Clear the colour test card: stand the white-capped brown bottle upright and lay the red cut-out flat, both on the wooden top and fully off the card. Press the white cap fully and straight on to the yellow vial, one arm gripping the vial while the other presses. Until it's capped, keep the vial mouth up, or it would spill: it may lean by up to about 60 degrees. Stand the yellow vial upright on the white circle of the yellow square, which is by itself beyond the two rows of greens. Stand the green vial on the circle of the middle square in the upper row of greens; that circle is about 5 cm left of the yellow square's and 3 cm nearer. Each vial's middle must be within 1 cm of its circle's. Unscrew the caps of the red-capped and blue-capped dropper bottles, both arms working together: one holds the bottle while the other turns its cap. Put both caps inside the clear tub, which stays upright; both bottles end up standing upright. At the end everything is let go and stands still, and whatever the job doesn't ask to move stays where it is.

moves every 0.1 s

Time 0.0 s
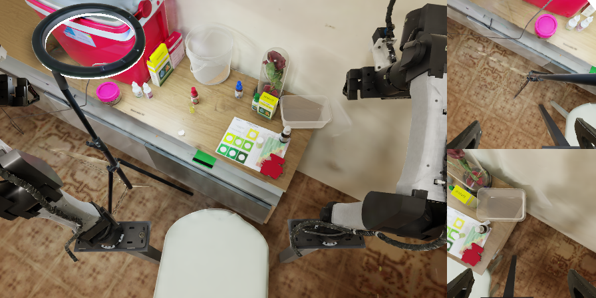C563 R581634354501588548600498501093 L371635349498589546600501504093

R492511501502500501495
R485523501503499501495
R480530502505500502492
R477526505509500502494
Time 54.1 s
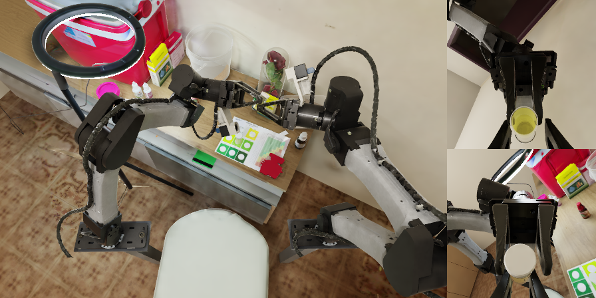C563 R517642348407516533535570563019 L520638351593485466535570563035

R499505500497500499490 L503500502
R510510495499502499490 L493499509497497501500
R522514491502505498490 L483498516494494502500
R531523490505506495490 L483499516487493504500
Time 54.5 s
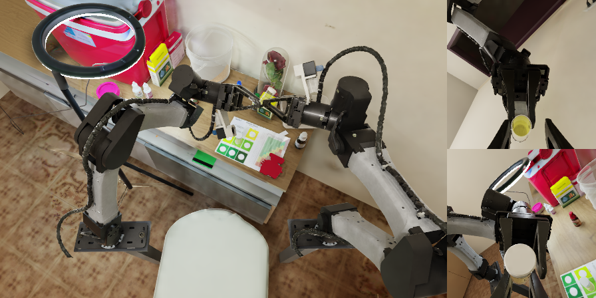C563 R523637350410512542540563567019 L519643350592489462532575558035

R530541484501502491490 L486490521481489503500
R525564484493497488490 L493477520479487501505
R523574483488495487490 L497471518478486500505
R512568480485492491490 L498467518485486497505
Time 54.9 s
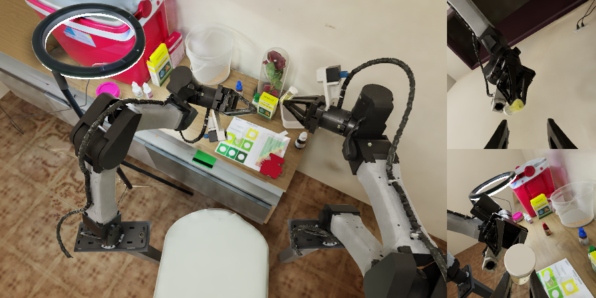C563 R535640351417514554554546570019 L516648351593493464522589540040

R510566476485491493490 L501469520485484498500
R512565475486491493490 L503473521482484499500
R519568475486493493490 L504476520479483500500
R519569474487493493490 L504477521478483501500
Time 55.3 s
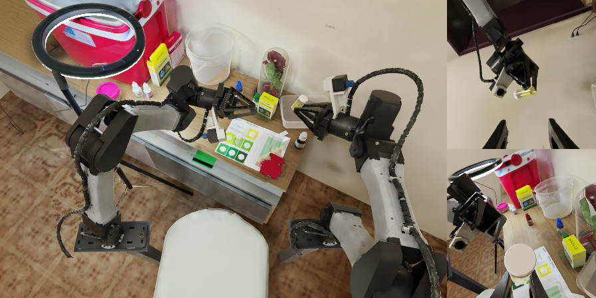C563 R544649352422523558562535570019 L516649352595494469513597522042

R516566471488492495490 L506479520477482502500
R514562468489491496490 L507479519477482502500
R513558467490491498490 L508481518477482503506
R510553466491491500490 L508483519477482504506
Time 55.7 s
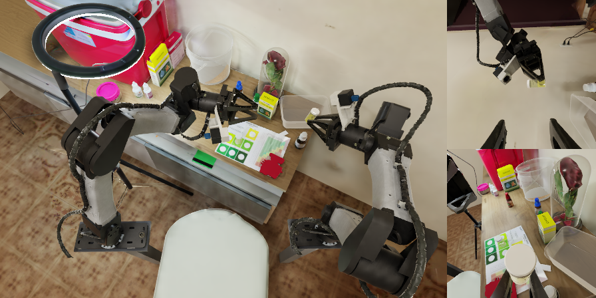C563 R556663351429534561570522568019 L518652351597498474501600496046

R508546466493491501490 L508485520478482504505
R506540467495491503490 L508487520478481505500
R505535469497492504490 L508489520478481505500
R504532471498493504490 L509490519479481506500
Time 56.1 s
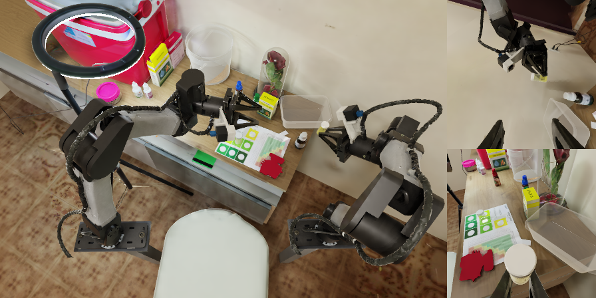C563 R568675349434541563571509569019 L520656351598504479490595470049

R503529472499494505490 L509491519480480506505
R503529473499495505490 L508492518480480507505
R503529474498496506490 L508492518481480507505
R501527475499496506490 L508493518481480508500
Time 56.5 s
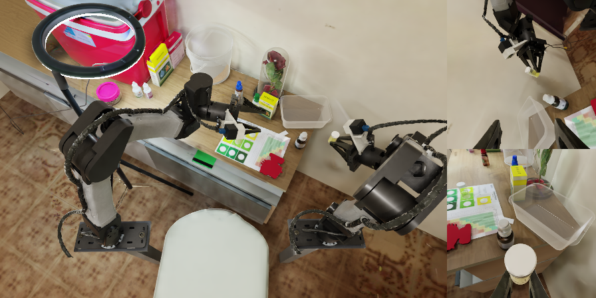C563 R579685347440544566572493569019 L523662350598513484481582447054

R489517477496496510490 L508495518482479508500
R478507478494496514490 L509495518483479508500
R471500480493496517490 L509493519484479508505
R469498480491497519490 L509492519485478509505
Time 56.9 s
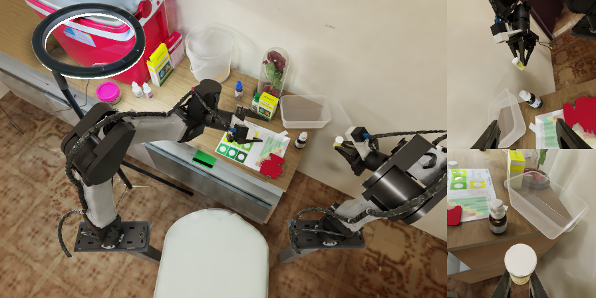C563 R582688346442546567569484570019 L525670347596525487474562426058

R468498480490498521490 L509492520486478509505
R468498480489498522490 L510492520487478509500
R469498480488499522490 L510493520487477509500
R472497481489500521490 L510495520488477510500
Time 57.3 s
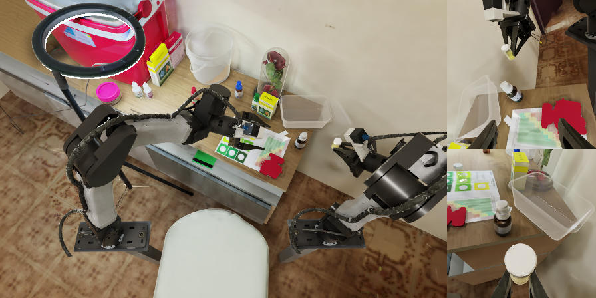C563 R580689345439545566569488571019 L527676344592537489474541412061

R476495484490500518490 L510498520488477511505
R481494488491500514490 L509500520489477512505
R486495490492500511490 L509504520489476513505
R489497491493500509490 L508509520489476514500
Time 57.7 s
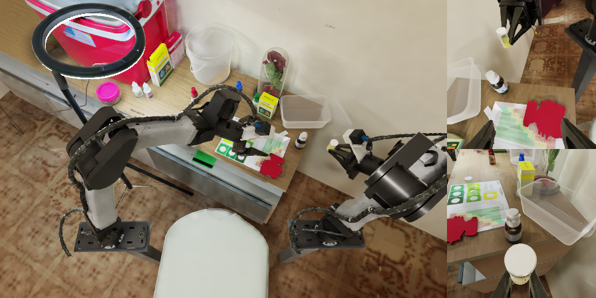C563 R577688343436541565570496572019 L529680342587548491480519404067

R491498492494500507490 L507512519489475515500
R494499494495500505490 L507513519490475516500
R496500496496500503490 L506511518491475516505
R498500498 L506510518492475516505
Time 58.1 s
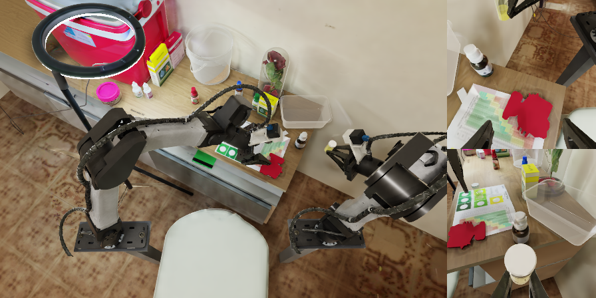C563 R575688342433539563570503572019 L530688338578562491491498400071

L505510518493475517505
L505510518494474518500
L504510518496474518500
L502510517497474519500
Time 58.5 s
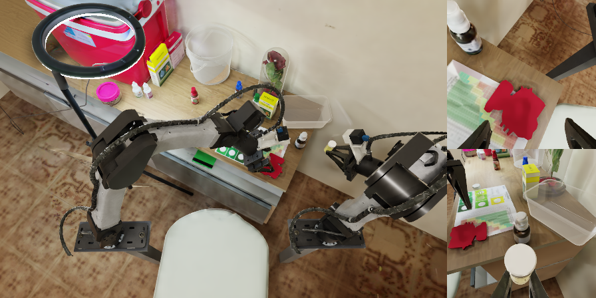C563 R575688342433539563570504572019 L531695335565575491508482402074

L501510517498474519506
L500509518499474520506
L500507518501474520506
L499506518502475520500
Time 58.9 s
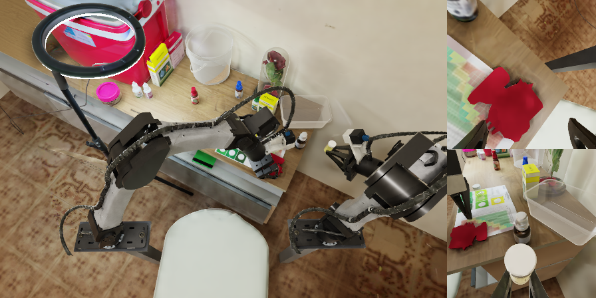C563 R574688342433539563570504571019 L532701332550586492528475407081

L498501520505480516500
L496500520507481515500
L496499521508482515500
L498497521509483514500
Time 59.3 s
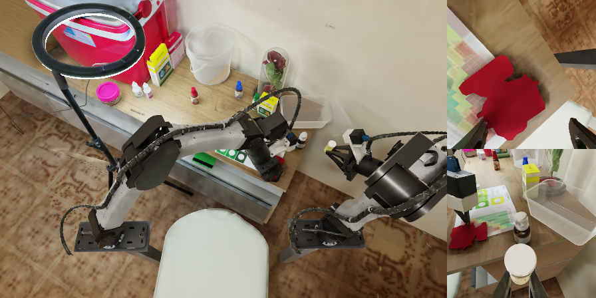C563 R574688342433539563570504572019 L532704331537593493544476413082

L499498520509482516506
L497500518509480519506
L496500519510483517500
L493500518510482519500
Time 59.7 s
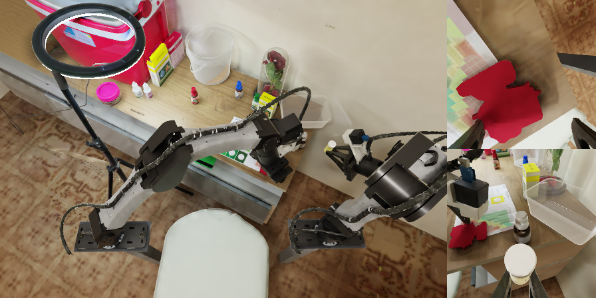C563 R575688342433540563570504572019 L534705331525597495557481420087

L491500517510482522500
L491499518511485518500
L488498517511490513500
L485497517511493509500
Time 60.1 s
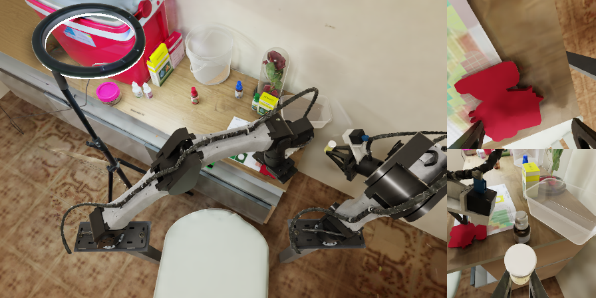C563 R575688342433540563570504572019 L534706330513599496567489426087

L489496519511495507500
L494495521512496505500
L496495522513497503500
L498494522513498502500
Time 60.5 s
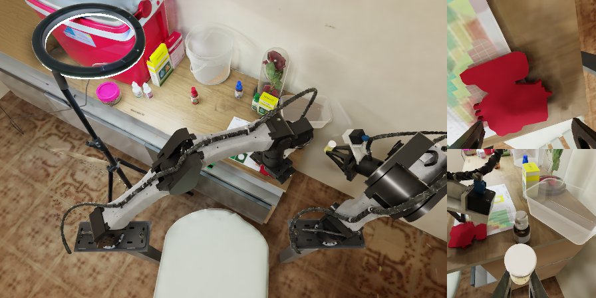C563 R575688342433540563570504572019 L532706331509600498569492428087

L498494519512499502500
L499494516510499501500
L501494513508499500500
L502494510506500499500
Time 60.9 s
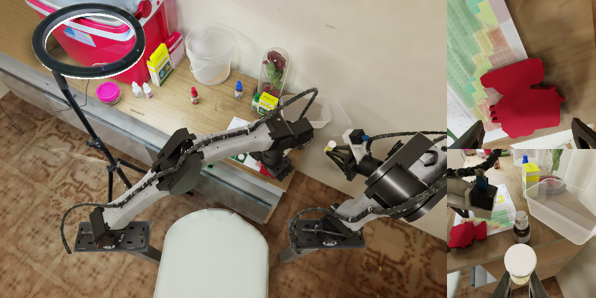C563 R575688342433540563570504572019 L531706334507600505569499428087

L502495506504500499500
L502495503
L501496501
L501496500
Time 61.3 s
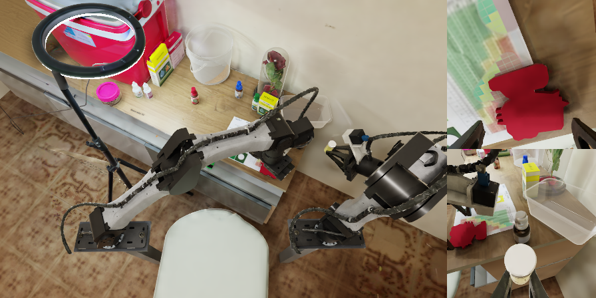C563 R575688342433540563570504572019 L532706335507599508570501428087

L501497499
L500497499
L500497499
L500497499
L500498499
L501498499
L501498499
L500498499
L501498499
L501498499
L501501499
L501504499499500501500
L501507498
L502509498
L500512498498500503500
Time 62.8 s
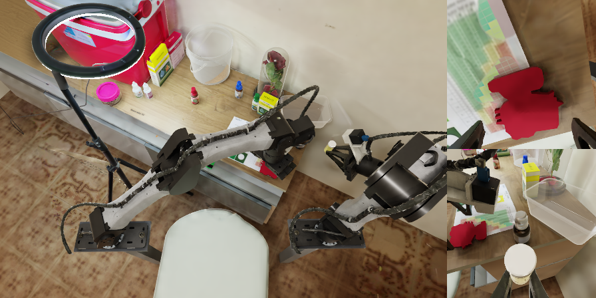C563 R575688342433540563570504572019 L533704336509599508569499428087

L499513497498500503500
L498514497498500504500
L495520496497500505500
L495520496497500505500
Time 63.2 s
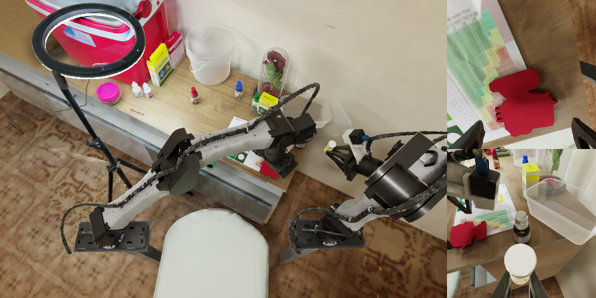C563 R575688342433540563570504572019 L534702336511599508569498428087

L495520496498500505500
L495519496498500505500
L496514497498500504500
L497508498
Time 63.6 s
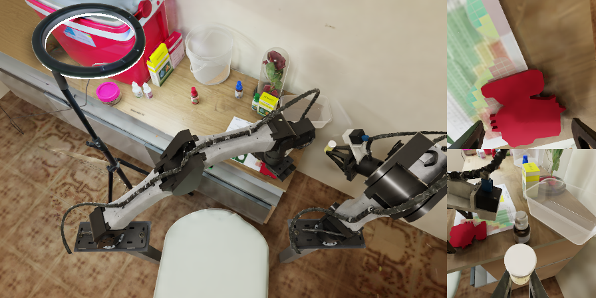C563 R575688342433540563570504572019 L533707335506600506569500428087

L499502500
L500497500
L500498501
hold
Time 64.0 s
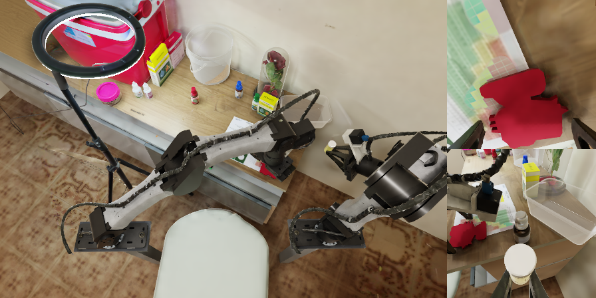C563 R575688342433540563570504572019 L533708335506600506569500428087

hold
L500499500500500500469
L500499500500500500469
L500499500500500500483
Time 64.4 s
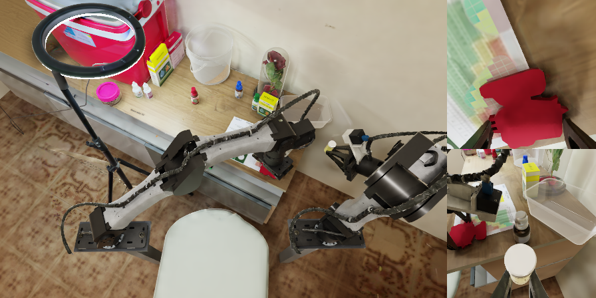C563 R575688342433540563570504572019 L533708335506600506569500428071

L500499501501500499486
L501499501501500499486
L501499501501500499486
L494485500502500497490
L488472500503499495490
L488470500503499495490
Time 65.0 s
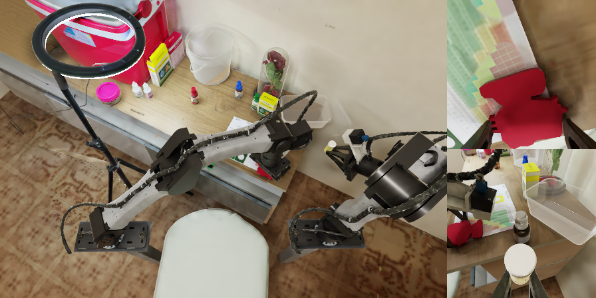C563 R575688342433540563570504572019 L529707333505600505569501428071

L483469503504499494490
L477473505504499493490
L466479506504499494490
L465482510504499494490
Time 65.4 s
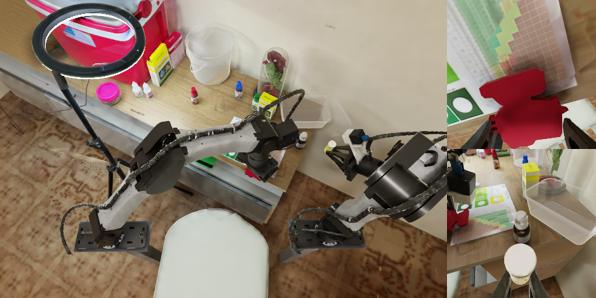C563 R575688342433540563570504572019 L518703331504600505570501429071

L467483514504499493490
L469486514504500493490
L468487515504500494490
L468488515504500494490
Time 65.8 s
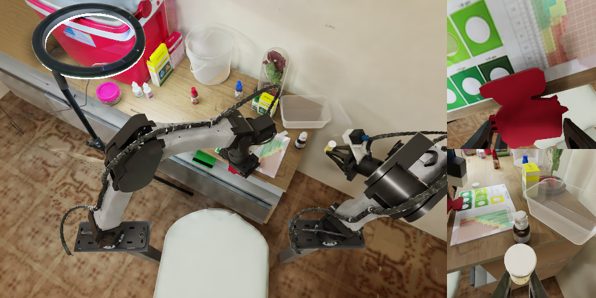C563 R575688342433540563570504572019 L505702334505600506572500431071

L468488517504500495490
L467489519504500495490
L468490522504501495490
L467491523504501495490
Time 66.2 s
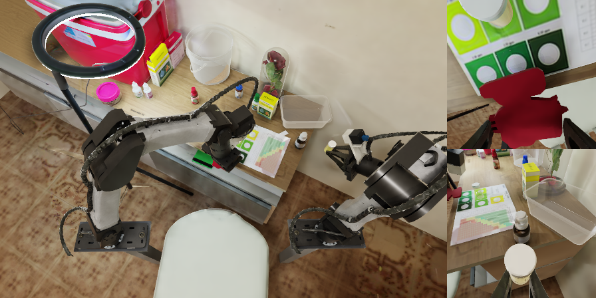C563 R575688342433540563570504572019 L493702339506600507574501433071

L469491526504501496490
L471491528504501496490
L475491532504501496490
L476492534503502496490
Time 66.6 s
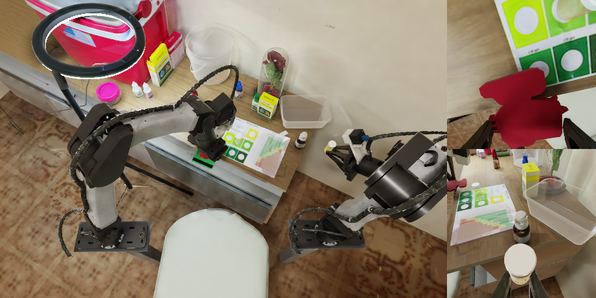C563 R575688342433540563570504572019 L483702348506599509576501435071

L480493537503502497490
L484494540503502497490
L489498542502502498490
L489505541
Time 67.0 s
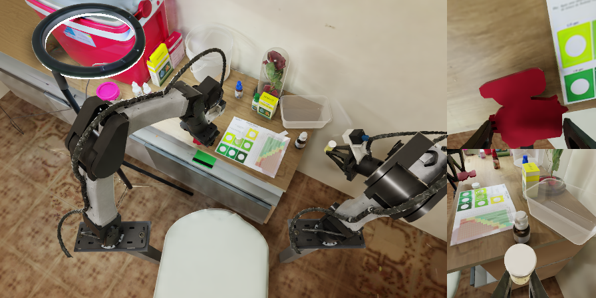C563 R575688342433540563570504572019 L478701360508599512577501436071

L491515529497502501490
L494520518496502502490
L498517507495503502490
L500513502496503501490
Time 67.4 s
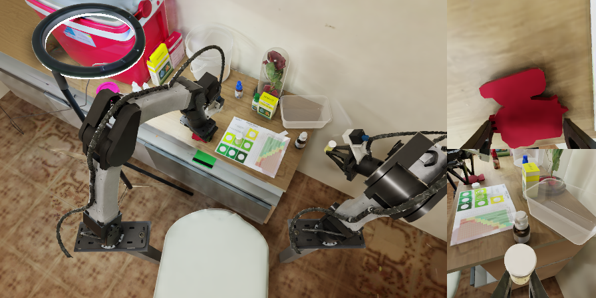C563 R575688342433540563570504572019 L476707366505600508577501436071

L500505502498502500490
L500501503
L500500503
L500499503
L500500503
L500500503
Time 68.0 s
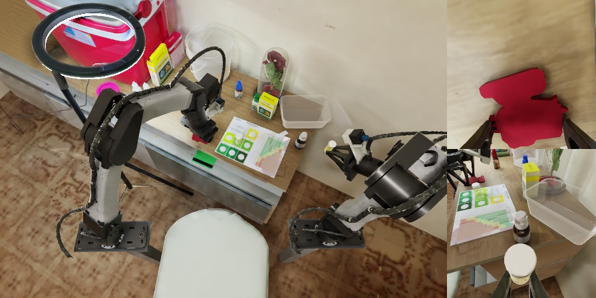C563 R575688342433540563570504572019 L476708366505600507576500435071

R490490502501500500490 L500500503500501499522
R479480504502500500490 L500500503500500500522
R474475505 L500500502499500500517
R469476506501502504490
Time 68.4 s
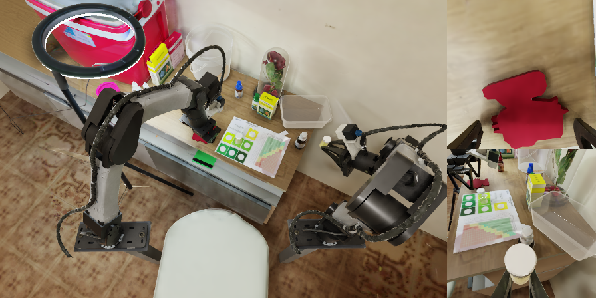C563 R569681343434541562567496574019 L476707367506600507576500435091

R468479509499504508490
R466483512499504509490 L497486501505499497500
R468484516500505508490 L497471504511499493500
R481490516499506507490 L497470504512499493500
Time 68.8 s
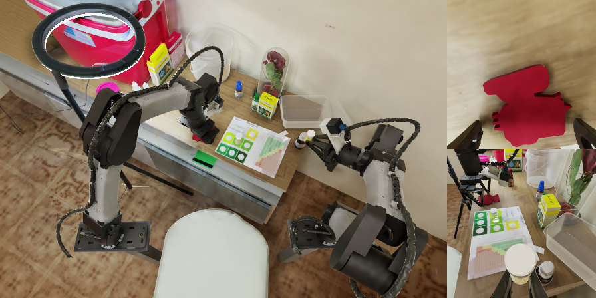C563 R555675344430537561565498576019 L474707366507599508576500435091

R482494521499507505490 L498465513518497490493
R479496524501508503490 L500468522522496487493
R470500525503507502490 L496476524524495486490
R470499529505508502490 L496477528527494485494
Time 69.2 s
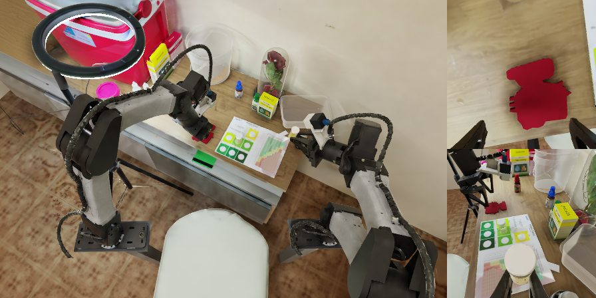C563 R544676347427536558563502577019 L472701368516596522579501438081

R473501535507510502490 L498476532529494484491
R474501537509511502490 L500473535531494483494
R475505537510511502490 L501470538532493482491
R476505537511511502490 L501468538533493482494
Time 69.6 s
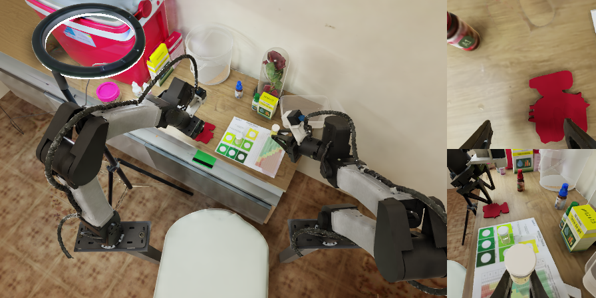C563 R532683353428539557564505577019 L469701373525587542582503443070

R478502537514511503490 L501465538533493481491
R478503537515510504490 L500463538534493481494
R480506534514509504490 L499460538534492480491
R481507532513508504490 L500458538534493480494
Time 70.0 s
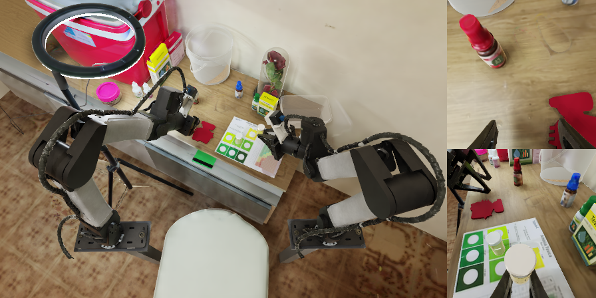C563 R524694359430541559566504575019 L466700380533572561586504449060

R489493527514508504490 L503458531528495484500
R492491526513507504490 L503459528527495484493
R494490524511506504490 L502465524525496485493
R494501521507505502490 L499472520522495486500
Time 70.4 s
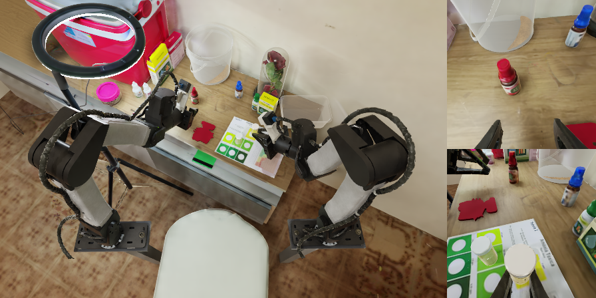C563 R521699363432540561567502574019 L466694387537554575588504453052

R497499515506505502490 L499477516517496489500
R499498512506504502490 L501476514516497490494
R500497512505504502490 L500476513516497491494
R501499511504504501490 L499480511514497491500
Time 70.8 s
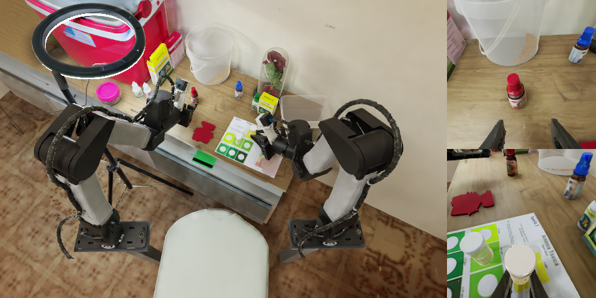C563 R520703364433542561568503573019 L466692390539544581590503456047

R501499510504504501490 L498482509512497492500
R501499509504503501490 L498481507512497492500
R501501509503503501490 L498481507512497493500
R500500509503503501490 L498483506511497493500
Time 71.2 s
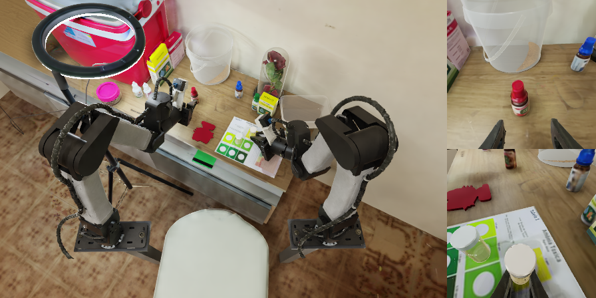C563 R520706364433545560568504573019 L466691392539538584590502457047

R500500510504503501490 L497484506510497493500
R501497509504503502490 L497484505509498494500
R501497508504503501490 L498485503508498494500
R502497506503503501490 L499486502507499495500
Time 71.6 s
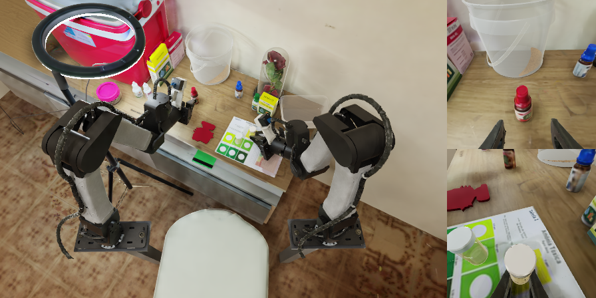C563 R520706365433544560568504573019 L465690393539534586591501458047

R502497506503503501490 L499488501506499496500
R502497506504503501490 L499489501505499496500
R502497506504503501490 L499490501504499497500
R502497506503503501490 L500491501503499498500
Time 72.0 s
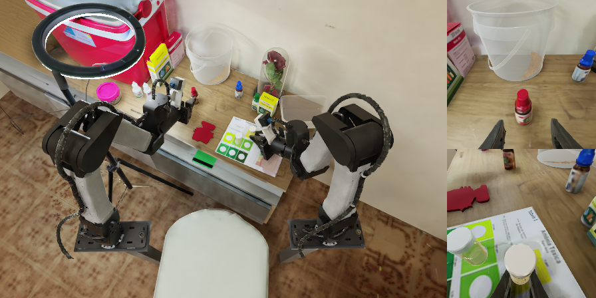C563 R520706366433543561569504573019 L465688394540530587591500458047

R502497504503502501490 L500494501
R502497503 L500496500
R501497502 L500497500
R501498501
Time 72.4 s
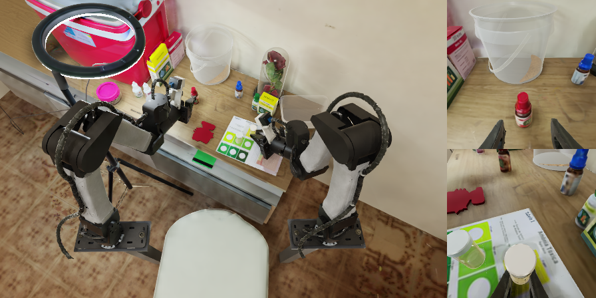C563 R520706367435542563570502571019 L465688394540529587591500458047

hold
hold
hold
R500501498
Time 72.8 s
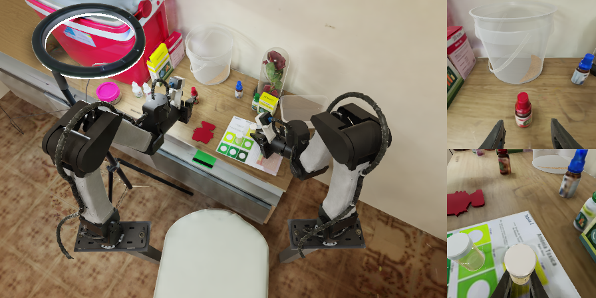C563 R520705367435541563570502571019 L465688394540529587591500458047

R500501498
R500501498
R500501498
R499501498
R499501498
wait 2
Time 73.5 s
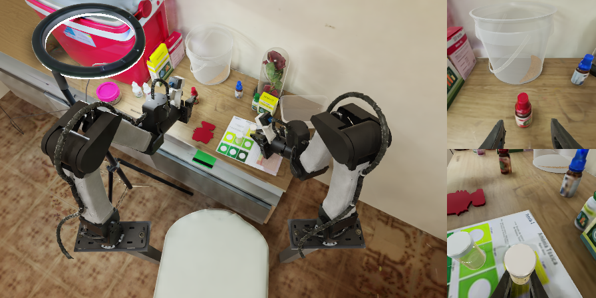C563 R520705367434541563570502571019 L465687394540529587591500458047

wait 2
R501502502499501500490 L503512508499500500500
R502503504 L505523516498500501500
R502503504 L507534524496500501500
R501503503 L508542527495500502500
R501500504500501500524 L506538523496500501500
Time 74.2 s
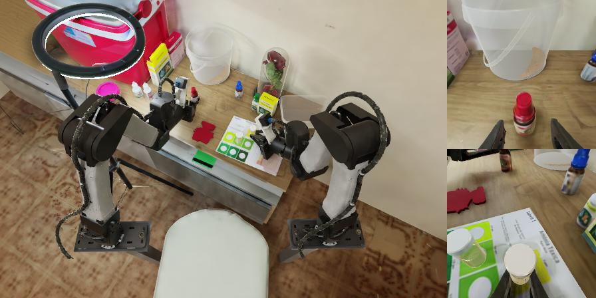C563 R520706366434542563570503572022 L468696400539533586591499459047

R501500504500501500524 L506532521497500501500
R501500504500501500517 L504524515
R501500504 L503519512498500501500
R506487498503502501500 L501514507
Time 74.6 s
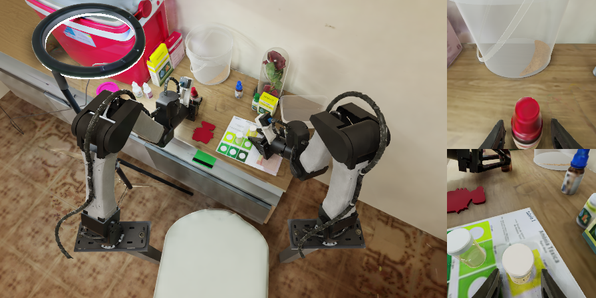C563 R520706367434542563570503572042 L469701404539535585591499459047

R512474492506503502500 L500512505
R517463486509503503500 L500513502
R513467489509503503500 L500514502
R504467491510499502500 L500514502
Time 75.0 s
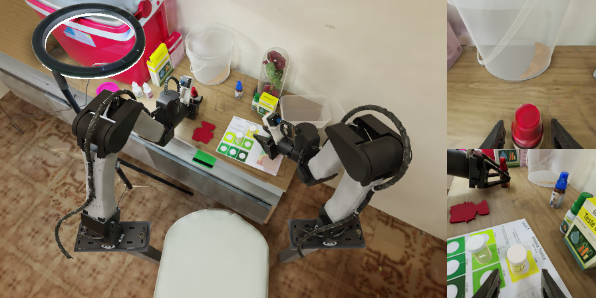C563 R524697364435535568572499570042 L469701405539535585591499459047

R496467490510495500500 L499514502
R492458488512493500500 L499513500
R493467489510493499500 L499508500
R489474488508491498500 L500502500
